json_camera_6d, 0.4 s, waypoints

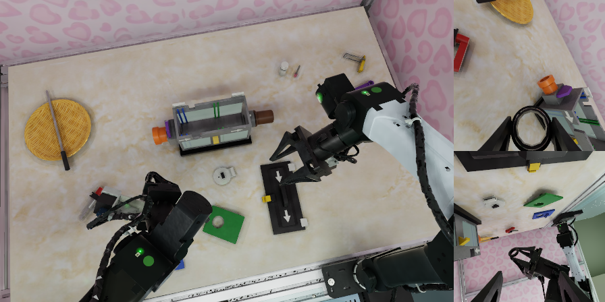R 115 41 625, -73 51 46, 27 83 -49, 59. L -165 71 631, -38 -54 76, 37 -83 -41, 41. Camera 767, 0 -28 -96
{"right": {"position": [0.115, 0.041, 0.625], "rotation": [0.629, 0.232, 0.742, 0.270, 0.830, -0.488], "gripper": 0.059}, "left": {"position": [-0.165, 0.071, 0.631], "rotation": [-0.849, -0.129, -0.513, 0.372, -0.834, -0.406], "gripper": 0.041}}

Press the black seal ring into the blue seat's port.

{"right": {"position": [0.116, 0.046, 0.620], "rotation": [0.631, 0.262, 0.731, 0.269, 0.809, -0.522], "gripper": 0.059}, "left": {"position": [-0.090, 0.065, 0.630], "rotation": [-0.919, -0.191, -0.346, 0.361, -0.761, -0.539], "gripper": 0.030}}
